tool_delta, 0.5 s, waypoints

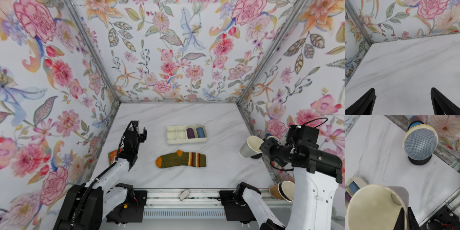R 437 531 227, 20 85 49, 66 25 -71, 6. L -228 645 417, -10 32 94, 98 18 4, 78. Camera 797, 0 77 64, 100 0 0

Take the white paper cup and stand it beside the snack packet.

R464329538522490458496 L585582442461451492473
